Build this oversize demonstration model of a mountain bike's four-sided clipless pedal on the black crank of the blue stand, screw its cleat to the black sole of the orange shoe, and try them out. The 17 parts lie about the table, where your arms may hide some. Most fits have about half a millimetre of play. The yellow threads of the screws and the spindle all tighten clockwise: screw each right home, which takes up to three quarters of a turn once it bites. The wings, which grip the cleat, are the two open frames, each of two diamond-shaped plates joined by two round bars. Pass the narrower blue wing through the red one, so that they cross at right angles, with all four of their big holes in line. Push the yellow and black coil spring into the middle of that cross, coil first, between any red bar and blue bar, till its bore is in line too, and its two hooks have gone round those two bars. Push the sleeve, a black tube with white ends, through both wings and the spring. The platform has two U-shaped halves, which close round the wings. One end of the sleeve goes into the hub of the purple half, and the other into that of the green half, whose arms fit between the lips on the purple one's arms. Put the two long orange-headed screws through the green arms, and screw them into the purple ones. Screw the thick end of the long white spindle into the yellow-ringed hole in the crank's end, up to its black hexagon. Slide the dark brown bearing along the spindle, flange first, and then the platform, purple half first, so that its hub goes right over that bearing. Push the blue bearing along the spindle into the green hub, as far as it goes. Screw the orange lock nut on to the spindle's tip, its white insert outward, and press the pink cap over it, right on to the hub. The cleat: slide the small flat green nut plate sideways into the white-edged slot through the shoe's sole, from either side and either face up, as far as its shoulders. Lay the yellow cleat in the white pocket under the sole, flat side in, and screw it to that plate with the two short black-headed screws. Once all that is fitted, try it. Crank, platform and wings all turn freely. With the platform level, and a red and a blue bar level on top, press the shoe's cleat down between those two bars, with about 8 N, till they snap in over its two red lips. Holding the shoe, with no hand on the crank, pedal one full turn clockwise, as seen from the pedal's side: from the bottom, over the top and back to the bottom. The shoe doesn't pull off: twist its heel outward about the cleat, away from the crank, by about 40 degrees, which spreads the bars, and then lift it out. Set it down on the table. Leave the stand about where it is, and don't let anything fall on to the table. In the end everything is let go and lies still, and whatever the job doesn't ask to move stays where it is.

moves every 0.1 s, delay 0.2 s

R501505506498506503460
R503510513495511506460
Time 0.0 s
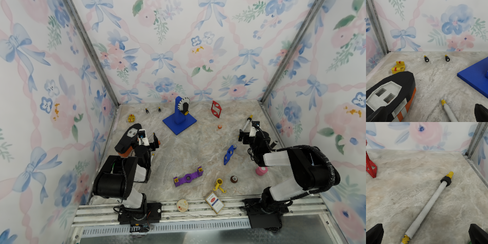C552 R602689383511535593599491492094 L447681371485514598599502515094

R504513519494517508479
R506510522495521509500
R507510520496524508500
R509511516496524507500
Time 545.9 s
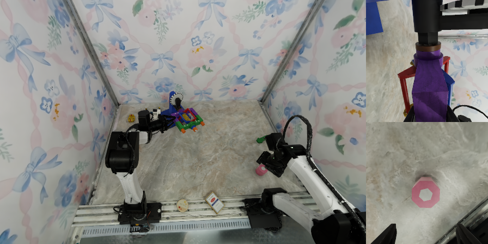C552 R607686324518597518572499431065 L489673393585517551515402508028

R502513504
R504525506501501501500
R504526506
R503527505
R502524509501499501500
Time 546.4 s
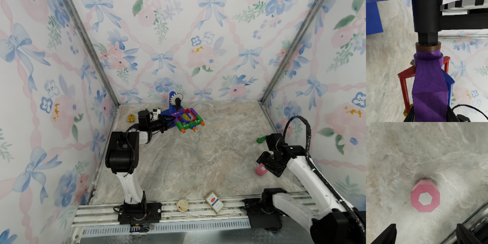C552 R608689324519597518571499429065 L489673393585517551515402508028

R500520507
R500520506
R500518506
R499516503
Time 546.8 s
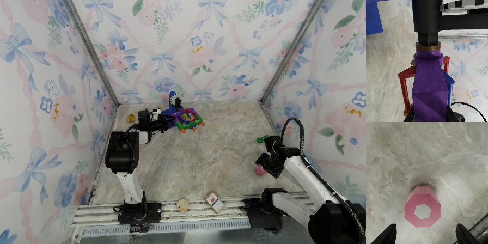C552 R610695325520597517570499429065 L489673393585517551515402508028

R499517502
R499516503
R499517502
R498514501
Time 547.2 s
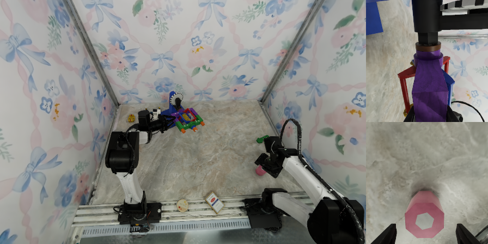C552 R611698327520596518570499429065 L489673393585517551515402508028

R497513501
R498514501
R498516500
R498516500
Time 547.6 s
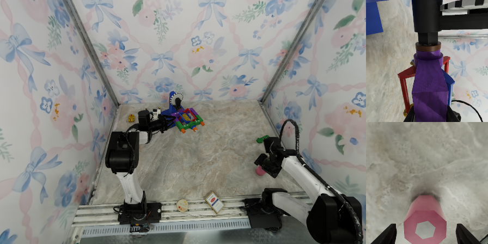C552 R611700327520596519570499429065 L489673393585517551515402508028

R497513500
R496510500
R496508499
R496508498
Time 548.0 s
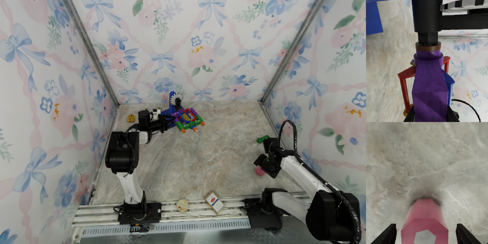C552 R612702328520596518570499429065 L489673393585517551515402508028

R496509497
R496508497
R496507497
R497504499
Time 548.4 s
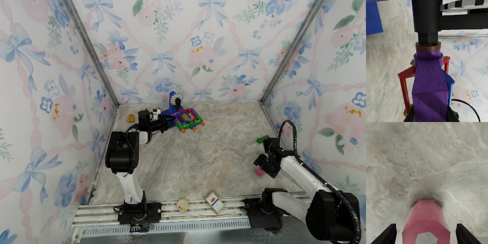C552 R611703328520596519570499429065 L489673393585517551515402508028

R499502500
hold
hold
hold
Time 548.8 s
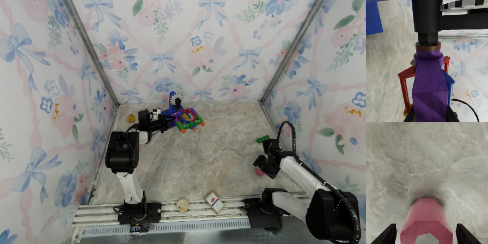C552 R611704328518597518571500429065 L489673393585517551515402508028

hold
R500500499500501500460
R500500499500501500460
R500500499500501500460
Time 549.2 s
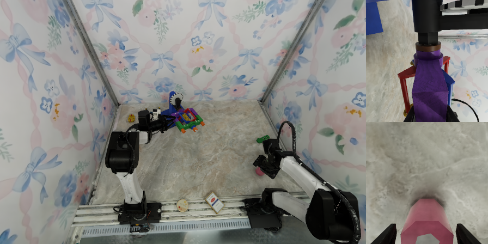C552 R611704328518597518571500430056 L489673393585517551515402508028

R500500499500501500460
R500500499500500500460
R500500499500500500460
hold
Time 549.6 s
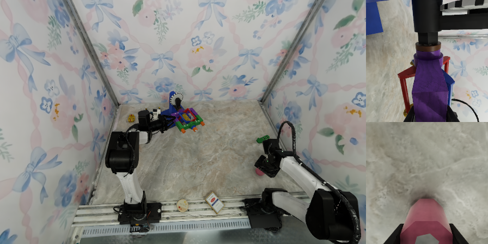C552 R611704328518597518571500430046 L489673393585517551515402508028

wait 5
R499484509503500499490
R497468518507500497490
R493466533512501497490
R490470546518502496490
R491482545517503496490
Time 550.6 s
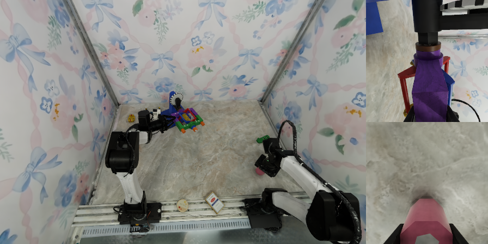C552 R610701329518596520571502430046 L489673393585517551515402508028

R489488547519504497490
R486486553523505498490
R485485553524505498490
R482485552525506500490
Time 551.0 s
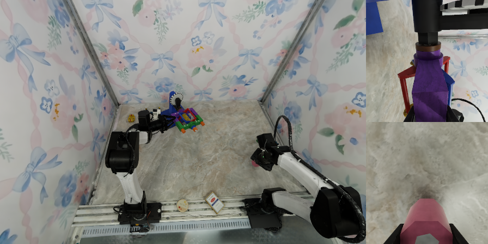C552 R605698339519593532572509431046 L489673393585517551515402508028

R479485551526506502490
R480485545524505502490
R476485543524505504490
R473484543525506506490
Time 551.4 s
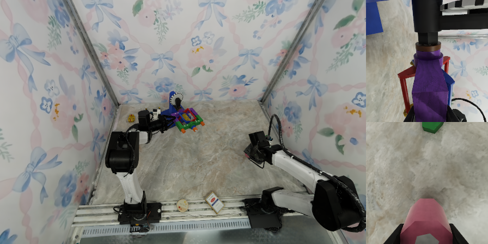C552 R598697351519586548571522433046 L489673393585517551515402508028

R475484538522505506490
R472482536523505508490
R468480536525506509490
R472482530522505508490
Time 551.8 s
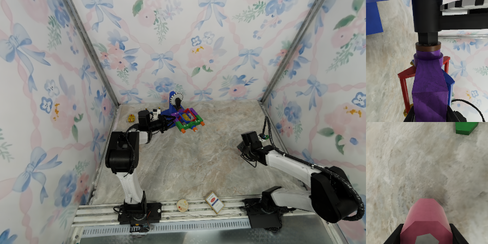C552 R590696359515578561568537437046 L489673393585517551515402508028

R469480529522505511490
R467477528524505513490
R471479524521504511490
R467478521521504514490
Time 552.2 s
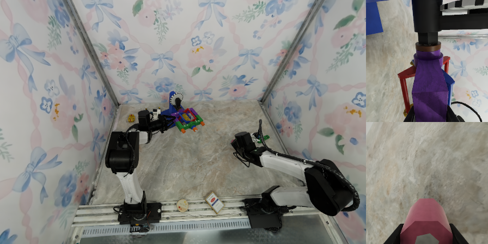C552 R580695365510568572564551442046 L489673393585517551515402508028

R465475520522505516490
R471478517519504514490
R468477514519504516490
R466475512520504518490
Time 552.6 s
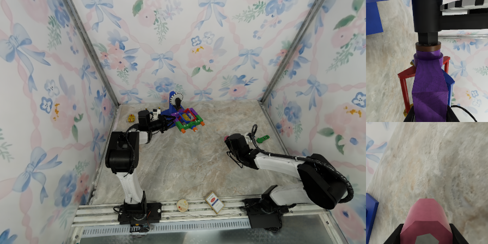C552 R569692368503558581557566451046 L489673393585517551515402508028

R459473508521503522490
R456473505521502524490
R459471502521503527490
R460469500520504528490
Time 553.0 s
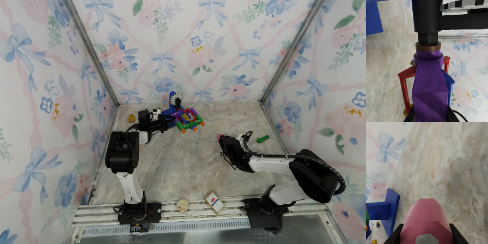C552 R558690368495548588546579460046 L489673393585517551515402508028

R462469496519503529490
R464468493518503530490
R467469490516502531490
R469470488515502532490
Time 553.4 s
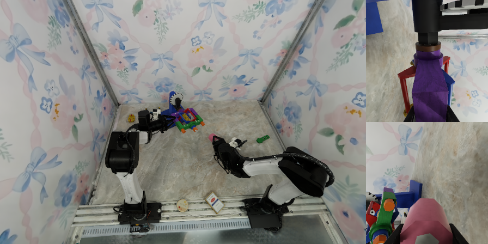C552 R546686365485534593528592471046 L489673393585517551515402508028

R471471488513501532490
R475473489511501530490
R481475491509501525490
R484477495508501522490
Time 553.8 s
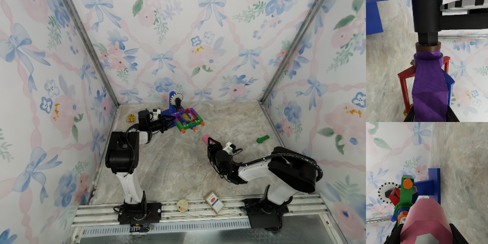C552 R536682360476521595505598480046 L489673393585517551515402508028

R485481498507501519490
R485484500506501517490
R487484501505500515490
R488482505505500512490
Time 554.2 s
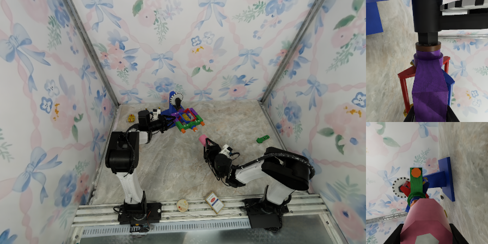C552 R532679358473513596489598484046 L489673393585517551515402508028

R489482508505500510490
R488484510504500508490
R488487510504500507490
R490488509503500506490
